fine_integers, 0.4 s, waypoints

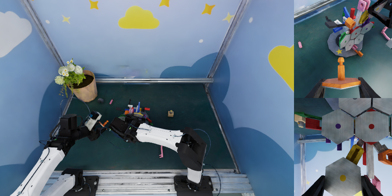R 308 -7 204, 88 -20 -44, 24 97 4, 54. L 254 197 184, 60 -58 -55, -69 -72 0, 53. Camera -122 -54 889, 63 0 -77, 0 -100 0
30760,-680,20437,2735,20101,-1084,5353,25431,19719,18436,23171,-9249,12430,5330

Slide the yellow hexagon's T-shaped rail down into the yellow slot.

31001,-323,19912,2765,20193,-1095,1280,25426,19692,18460,23182,-9234,12423,1192
